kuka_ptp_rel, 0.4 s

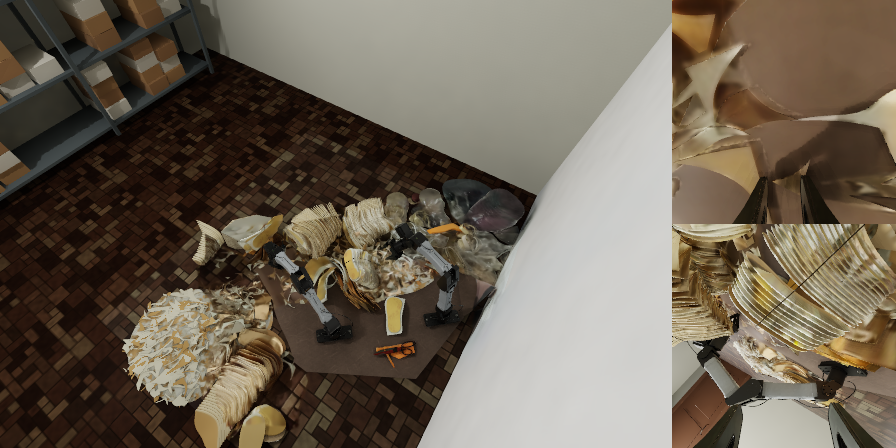R joints 30 104 109 -66 -34 88, 320 -15 291, 7 69 -72, -73 -45 -51, 61. L joints 32 151 136 -64 2 55, 470 596 21, 18 7 -98, -38 -92 -14, 25. Camera -552 382 1973, 55 -8 -83, -15 -99 0

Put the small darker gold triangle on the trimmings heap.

R: GRIP(61.6)
L: PTP_REL {A1 -0.02, A2 -0.09, A3 2.02, A4 -2.06, A5 -0.22, A6 -0.03}
L: GRIP(18.4)
